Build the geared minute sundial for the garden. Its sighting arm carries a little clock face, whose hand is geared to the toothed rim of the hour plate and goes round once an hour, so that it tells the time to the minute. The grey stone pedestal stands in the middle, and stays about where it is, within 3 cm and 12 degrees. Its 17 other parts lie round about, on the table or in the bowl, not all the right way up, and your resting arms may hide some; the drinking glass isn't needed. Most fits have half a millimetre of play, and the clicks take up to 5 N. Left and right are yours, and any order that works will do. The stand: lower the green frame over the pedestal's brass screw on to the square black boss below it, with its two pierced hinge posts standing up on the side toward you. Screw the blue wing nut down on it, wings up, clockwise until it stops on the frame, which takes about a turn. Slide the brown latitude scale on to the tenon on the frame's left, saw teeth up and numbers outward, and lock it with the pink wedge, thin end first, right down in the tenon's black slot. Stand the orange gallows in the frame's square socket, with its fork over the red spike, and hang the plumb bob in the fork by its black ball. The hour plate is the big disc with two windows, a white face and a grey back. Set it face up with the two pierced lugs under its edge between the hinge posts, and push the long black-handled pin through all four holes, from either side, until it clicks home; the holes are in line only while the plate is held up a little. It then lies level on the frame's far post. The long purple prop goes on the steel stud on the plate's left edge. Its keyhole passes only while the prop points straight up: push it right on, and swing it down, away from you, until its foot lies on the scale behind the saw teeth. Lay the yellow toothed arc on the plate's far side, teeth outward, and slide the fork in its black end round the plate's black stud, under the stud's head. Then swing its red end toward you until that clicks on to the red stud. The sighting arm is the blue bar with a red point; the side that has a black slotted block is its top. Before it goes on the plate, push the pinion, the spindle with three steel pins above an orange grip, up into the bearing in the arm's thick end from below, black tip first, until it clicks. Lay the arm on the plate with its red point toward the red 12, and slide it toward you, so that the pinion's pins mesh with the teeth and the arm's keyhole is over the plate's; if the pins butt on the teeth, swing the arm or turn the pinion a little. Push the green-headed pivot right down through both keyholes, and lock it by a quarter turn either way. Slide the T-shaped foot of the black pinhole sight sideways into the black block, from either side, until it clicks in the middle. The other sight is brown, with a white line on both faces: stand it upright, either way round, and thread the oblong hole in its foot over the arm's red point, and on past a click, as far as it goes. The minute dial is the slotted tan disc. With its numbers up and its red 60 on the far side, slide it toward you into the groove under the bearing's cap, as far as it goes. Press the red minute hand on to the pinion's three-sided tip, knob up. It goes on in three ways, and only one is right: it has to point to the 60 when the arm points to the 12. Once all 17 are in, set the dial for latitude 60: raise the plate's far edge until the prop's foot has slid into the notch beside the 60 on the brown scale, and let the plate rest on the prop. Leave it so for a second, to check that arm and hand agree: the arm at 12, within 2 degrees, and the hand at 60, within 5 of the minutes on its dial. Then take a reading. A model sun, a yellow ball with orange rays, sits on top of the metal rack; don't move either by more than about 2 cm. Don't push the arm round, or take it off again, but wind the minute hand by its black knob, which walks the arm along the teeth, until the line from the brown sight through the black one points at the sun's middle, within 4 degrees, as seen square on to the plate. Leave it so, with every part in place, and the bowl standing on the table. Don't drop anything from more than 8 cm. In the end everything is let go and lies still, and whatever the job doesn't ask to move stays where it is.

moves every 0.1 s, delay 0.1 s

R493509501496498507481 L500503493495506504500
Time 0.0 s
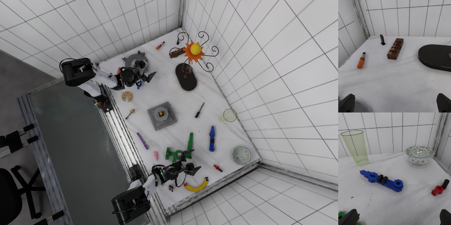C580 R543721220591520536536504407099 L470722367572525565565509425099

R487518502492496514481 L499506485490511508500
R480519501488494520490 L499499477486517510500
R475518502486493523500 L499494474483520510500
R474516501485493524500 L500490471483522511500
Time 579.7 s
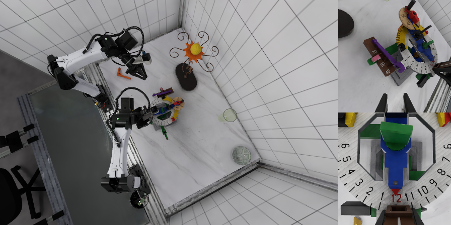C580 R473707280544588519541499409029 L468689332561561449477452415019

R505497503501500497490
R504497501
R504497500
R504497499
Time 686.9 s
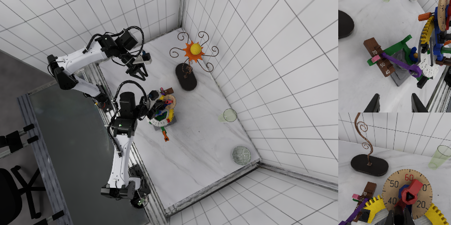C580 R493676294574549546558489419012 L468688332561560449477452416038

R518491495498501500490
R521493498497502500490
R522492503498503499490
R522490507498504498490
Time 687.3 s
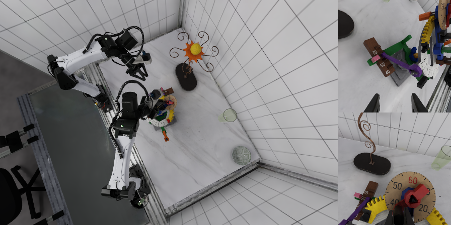C580 R495675296571552549561490421012 L468688332561560449477452416038

R520492508498504498490
R514495509497503499490
R503501509496502500490
R496503511497502500490
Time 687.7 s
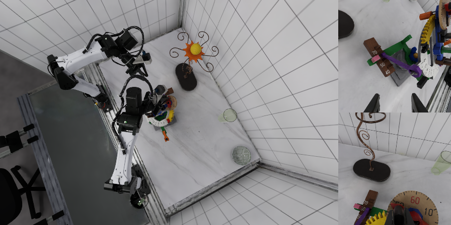C580 R499672300572551547559489420012 L468688332561560449477452416038

R493504511
R493503512
R493504513
R492504515
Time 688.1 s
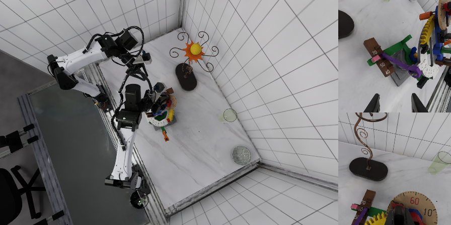C580 R499672300575551543557485419012 L468688332561560449477452416038

R491504517502499502490
R490505518503498503490
R490504518504498503490
R491504518505498503490
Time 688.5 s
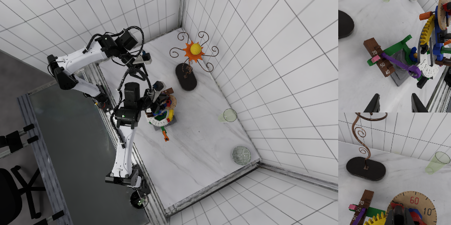C580 R499672301576551541555482419012 L468688332561560449477452416038

R491504518505498504490
R491503518505497504490
R491503518505497504490
R491503518506497504490
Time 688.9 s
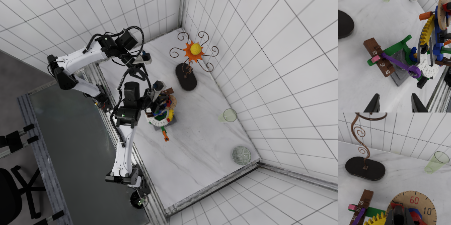C580 R499672301576551540555482418012 L468688332561560449477452416038

R491504518506497504490
R491504518506497504490
R491504518506497504490
R496505513505494504490
R500506510505491505490
R500506510505490505490
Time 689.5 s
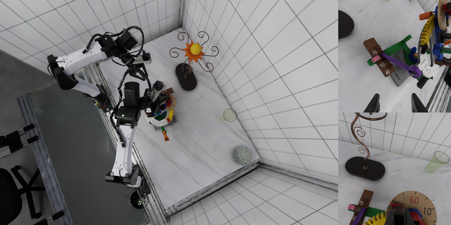C580 R499672301576550541556482419012 L468688332561560449477452416038

R495507514503492506490
R492508517501495505490
R491509518501496504490
R490509519501497503490
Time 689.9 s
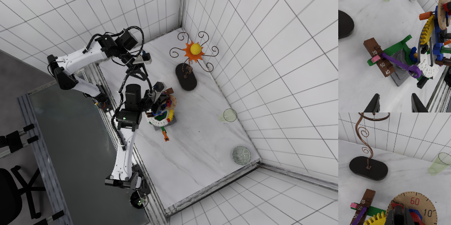C580 R499672301573552544559483421012 L468688332561560449477452416038

R490509520502498503490
R489510522502498503490
R488510524503498504490
R488510523504497504490
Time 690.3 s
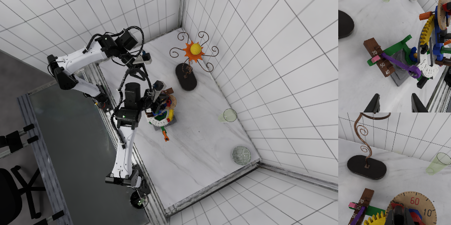C580 R499672301575552541558480421012 L468688332561560449477452416038

R488510523505496504490
R489510523505496505490
R489510523505496505490
R489510523505496505490
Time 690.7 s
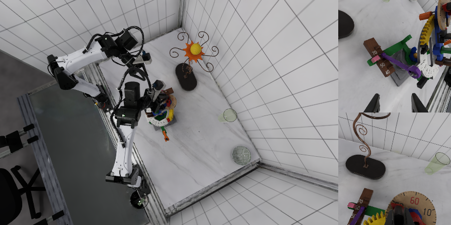C580 R498672301575552540557479420012 L468688332561560449477452416038

R489509522506496505490
R489509523506496505490
R489510523506496505490
R489510523506496505490
R494508515506494505490
R498506510507494505490
R501505506508493506490
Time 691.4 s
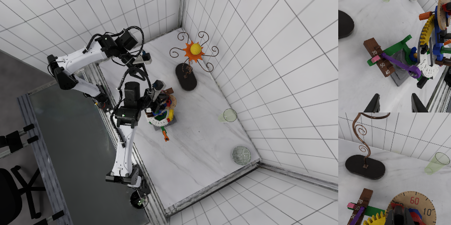C580 R499672301575551541557480420012 L468688332561560449477452416038

R497507510505493506490
R494509514501495505490
R492510517500497504490
R490509519500498503490
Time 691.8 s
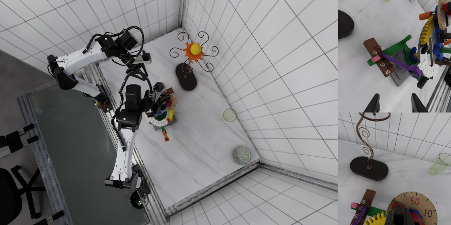C580 R499672301573552545560483421012 L468688332561560449477452416038

R490509519501498503490
R490510521502498503490
R489510523503498504490
R487510524504497504490
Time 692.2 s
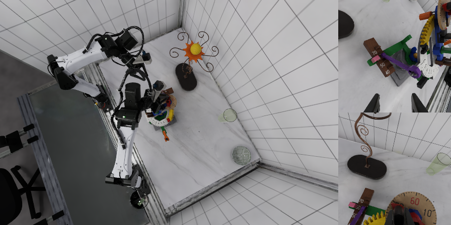C580 R499672301574552542558480421012 L468688332561560449477452416038

R488510523504497504490
R488510523505496505490
R488510523505496505490
R488510523506496505490
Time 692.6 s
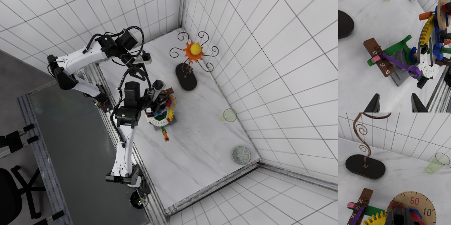C580 R498672301575552541557479421012 L468688332561560449477452416038

R488510523506496505490
R488510523505496505490
R488510523505496505490
R488510523505495505490
R488510523505495505490
R488510523505495505490
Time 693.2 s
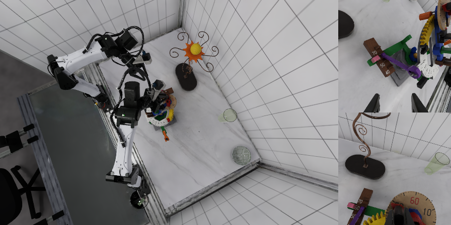C580 R498672301575552540557479420012 L468688332561560449477452416038

R494508515507494505490
R499507508507493506490
R501506504508493506490
R499506506506493506490
R497508510502495505490
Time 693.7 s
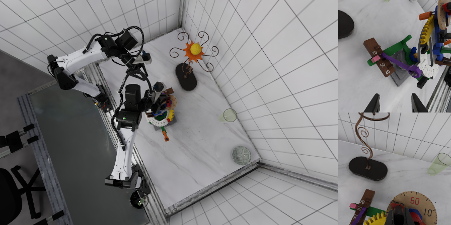C580 R499672300573551546560485421012 L468688332561560449477452416038

R496510513498497504490
R493510515498498503490
R491510517499499503490
R490509519
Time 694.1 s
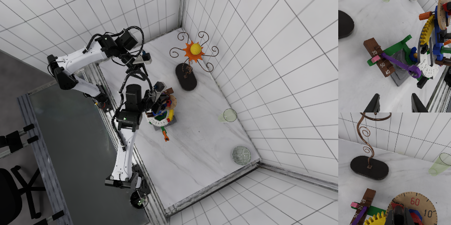C580 R499672301573552544560483422012 L468688332561560449477452416038

R492509518502499503490
R491510519503498503490
R489510522504498504490
R487510524504497504490
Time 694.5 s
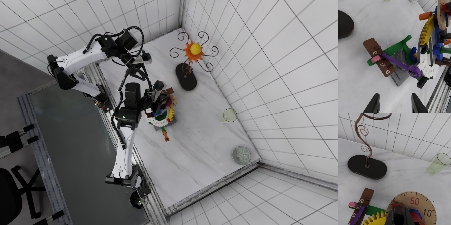C580 R499672301574552542558481421012 L468688332561560449477452416038

R487510524504497504490
R488510523504496505490
R488510523505496505490
R488510523505496505490
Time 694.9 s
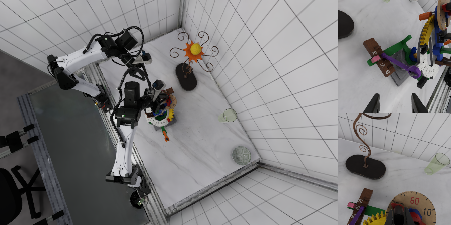C580 R498672301575552541557479421012 L468688332561560449477452416038

R488510523505496505490
R488510523505495505490
R488510523505495505490
R488510523505495505490
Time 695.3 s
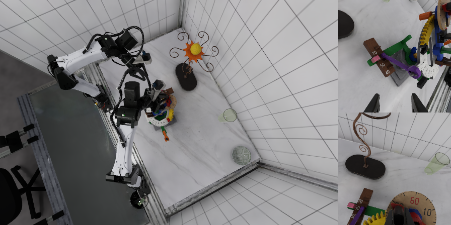C580 R498672301575552540557479421012 L468688332561560449477452416038

R488510523505495505490
R492509511510496508490
R497509499515497510490
R492512497512497509490
R486514497505497507490
R486515499500499504490
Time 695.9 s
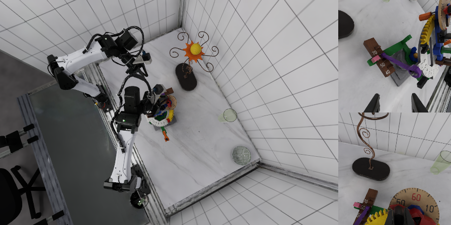C580 R497673299573550547559490420012 L468688332561560449477452416038

R487516497498500503490
R487517494497500503490
R489516492497500503490
R490516490496500503490
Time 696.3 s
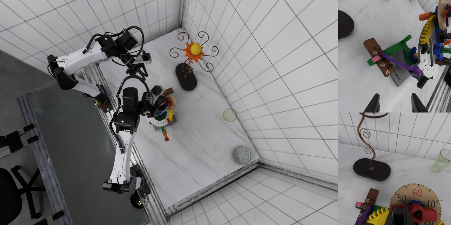C580 R496674299574549547558490419012 L468688332561560449477452416038

R491516489496500503490
R492515488496500503490
R494515486495500502490
R495514485495501502490
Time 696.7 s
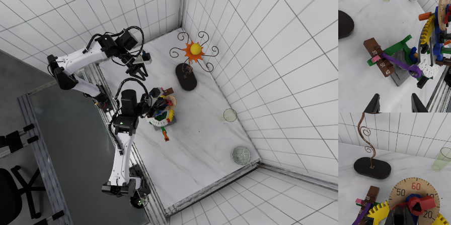C580 R494675297574549547558491419012 L468688332561560449477452416038

R497513484495501502490
R500512483495501501490
R502510482495502501490
R505510482494501501490
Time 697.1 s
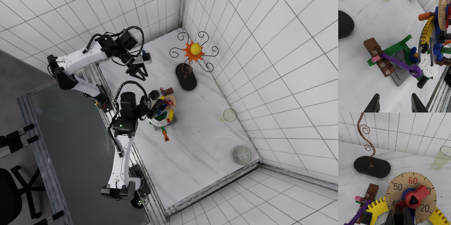C580 R494676295573548548558492419012 L468688332561560449477452416038

R508509482494501501490
R510507482494501501490
R512506482494501501490
R514504482494502500490
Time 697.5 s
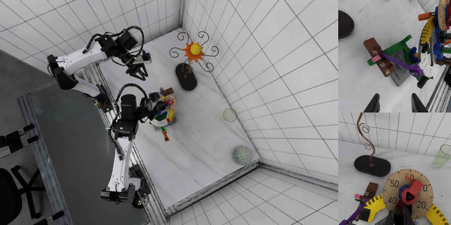C580 R494676293572549549560493420012 L468688332561560449477452416038

R515503482495503499490
R517501482495504499490
R519499483496505498490
R521493484497505498490
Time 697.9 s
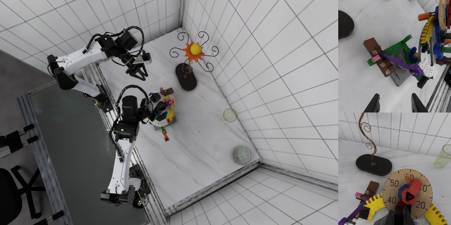C580 R494676293570550551562494422012 L468688332561560449477452416038

R523487486499506498490
R525488488499506497490
R526490489499507497490
R527492490498508496490
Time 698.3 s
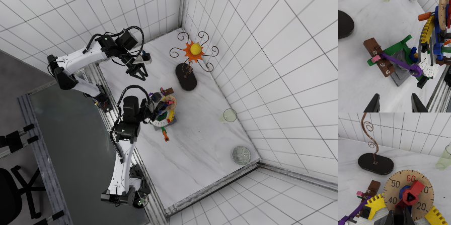C580 R494676293568551553564494424012 L468688332561560449477452416038

R527492490499509497490
R527492490500510496490
R527492490500510496490
R527492489500511496490
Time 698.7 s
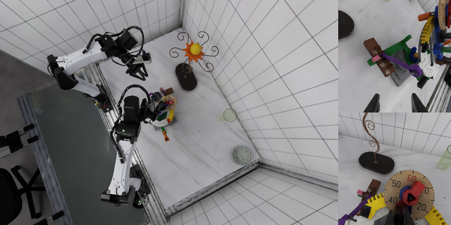C580 R494675294567552553565494424012 L468688332561560449477452416038

R527492489500511496490
R527492489500511496490
R527492489500511496490
R527492489500511495490
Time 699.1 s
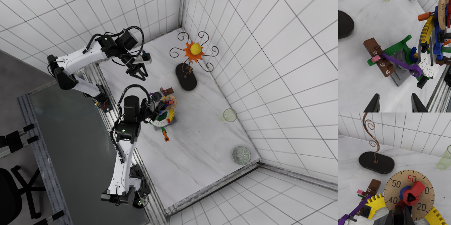C580 R494675294567553553565493425012 L468688332561560449477452416038

R520498490499511496490
R514504490498511497490
R508509490496512498490
R502515491495512499490
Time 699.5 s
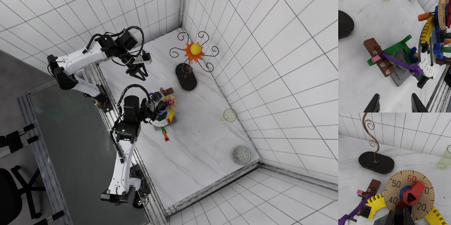C580 R494675294568552552564494423012 L468688332561560449477452416038

R498520491493510500490
R494523491492508501490
R492524491491506502490
R493524490491503503490
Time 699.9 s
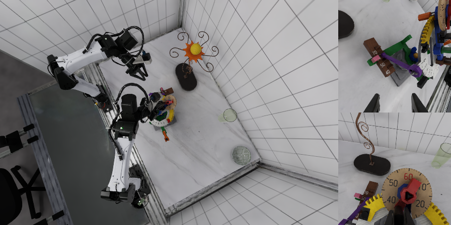C580 R494676293573550547557493418012 L468688332561560449477452416038

R495523487491500503490
R498522486490499503490
R499522484490500503490
R499521485489499503490
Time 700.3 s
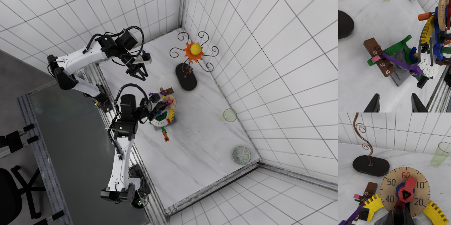C580 R494676293573549547556495417012 L468688332561560449477452416038

R501522484488499503490
R503522482488499503490
R504522481487500503490
R503522482487500502490
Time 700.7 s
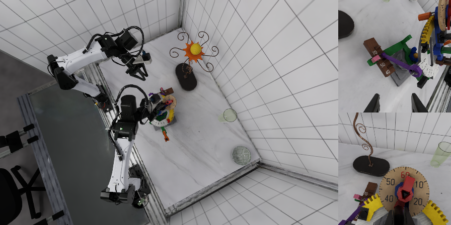C580 R494676292573549548557496418012 L468688332561560449477452416038

R503521484487500502490
R502521484488500502490
R502521484488500502490
R503521484488500502490
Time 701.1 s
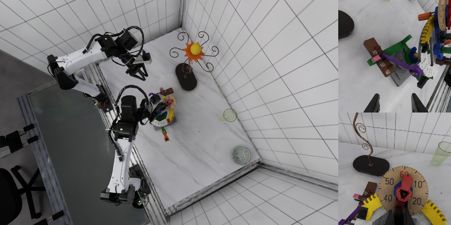C580 R494676292573549548557496418012 L468688332561560449477452416038

R503521484487500502490
R502521484487500502490
R502521484487501502490
R504514486491503501490
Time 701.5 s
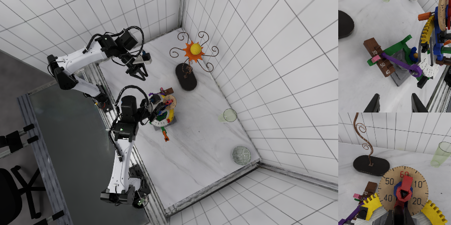C580 R494676292573549548557495418012 L468688332561560449477452416038

R506506489494504501490
R508503485494504500490
R510502482494504499490
R512500482496504498490
R514498480496504498490
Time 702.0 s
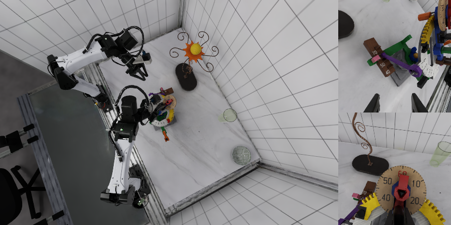C580 R495676290573550547557495418012 L468688332561560449477452416038

R515497481497504498490
R515495483498504498490
R513494486498503498490
R513493488499503498490
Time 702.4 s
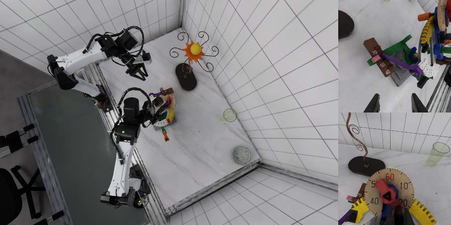C580 R497675289574549546555495417012 L468688332561560449477452416038

R513488490500503498490
R513482491502503498490
R513482493502502498490
R514483495502502498490
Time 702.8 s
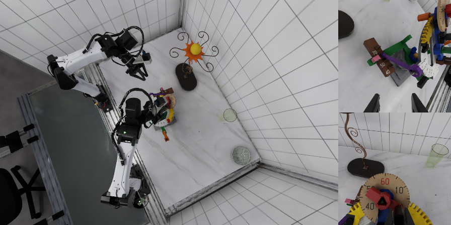C580 R500674288574548546555495416012 L468688332561560449477452416038

R513485498501502498490
R513487499
R512487501
R511487502501502499490
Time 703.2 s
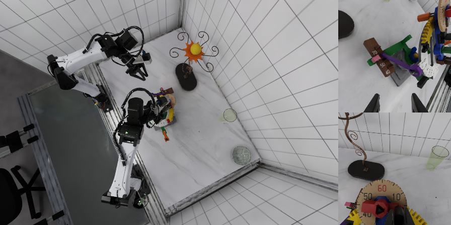C580 R502673289574548547555496417012 L468688332561560449477452416038

R510487504
R509487504501501499490
R507487505
R506487506501500499490
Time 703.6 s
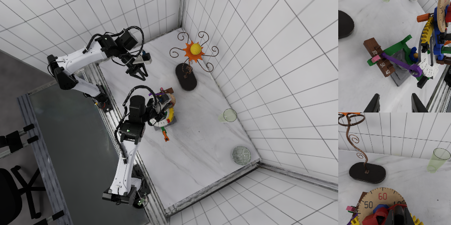C580 R503671292574548548556497417012 L468688332561560449477452416038

R505488508
R504488509502500500490
R502489510502500500490
R500490510502499501490
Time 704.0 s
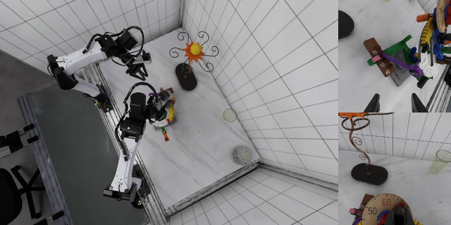C580 R503670295573548549557497418012 L468688332561560449477452416038

R500491507
R498492507
R496492507
R495492508503500500490
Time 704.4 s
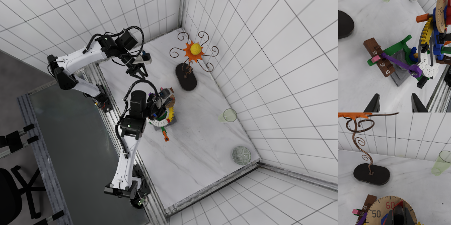C580 R503670297572549549558498418012 L468688332561560449477452416038

R494492508
R494492507503500500490
R495492506503500500490
R497492504503501500490
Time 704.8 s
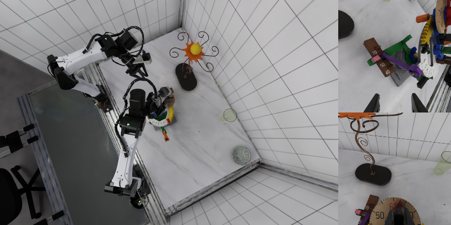C580 R502670299571549550559498419012 L468688332561560449477452416038

R498492503503501500490
R498492503503501500490
R498492502503501500490
R498492502503501500490
R498492502503501500490
R498492502503501500490
R498492503503501500490
R499492502
R499493501
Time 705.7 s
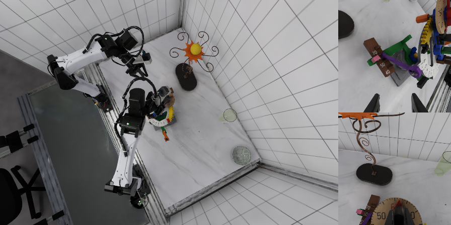C580 R502670299571549550559498419012 L468688332561560449477452416038

R500493500
R500493500
R500493500
R500493500
R500493500
R500493500
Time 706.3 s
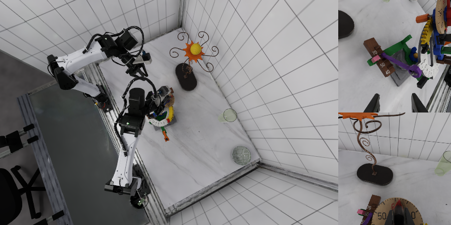C580 R501670300571549551559499419012 L468688332561560449477452416038

R501494499
R501495499
R501495499
R501495499
R501495499
R501495499
R501495499
R501495499
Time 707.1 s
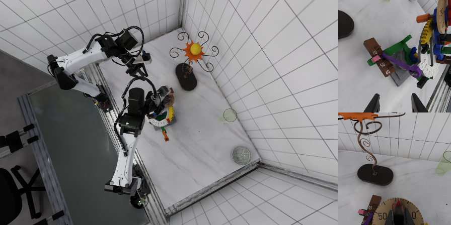C580 R501669299571549550558499419012 L468688332561560449477452416038

R500495503500500498490
R499495507498500497490
R494498512499500499490
R490502515500499500490
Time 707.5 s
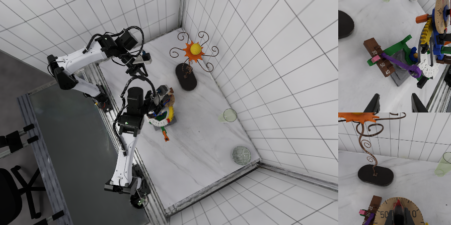C580 R500668301572549550558497419012 L468688332561560449477452416038

R489505514501499501490
R488506514501498502490
R488508513500498502490
R487510513499498503490
